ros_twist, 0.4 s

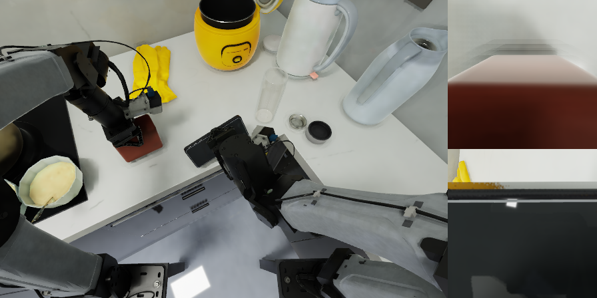R 313 -2 83, 80 34 -49, -36 -38 -85, 73. L 344 226 78, 7 -17 -98, -87 -49 2, 60. Camera 53 0 549, 46 -2 -89, -2 -100 1

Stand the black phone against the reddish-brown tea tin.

right_twist: {linear: {x: 0.002, y: 0.003, z: 0.002}, angular: {x: 0.02, y: -0.01, z: 0.01}}
right_gripper: {position: 0.060}
left_twist: {linear: {x: -0.002, y: 0.002, z: -0.027}, angular: {x: 0.00, y: 0.01, z: -0.08}}
left_gripper: {position: 0.047}
